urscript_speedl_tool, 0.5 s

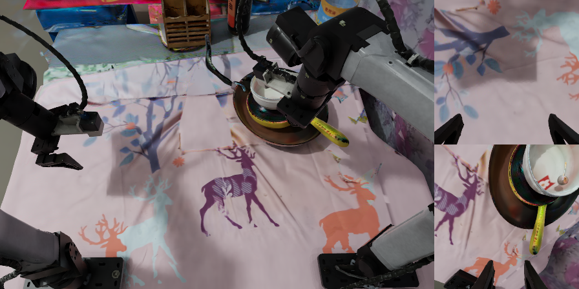R 165 519 358, 5 98 20, 66 -19 73, 34. L -304 600 328, 40 92 -1, -2 0 -100, 93. Camera 722, 0 87 49, 100 0 0

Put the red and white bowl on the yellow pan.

speedl(in_tool([-0.001, 0.000, 0.001, 0.00, 0.00, 0.00]), a=5) # right
rq_move(160) # right
speedl(in_tool([0.000, 0.000, 0.000, 0.00, 0.00, 0.00]), a=5) # left
rq_move(1) # left
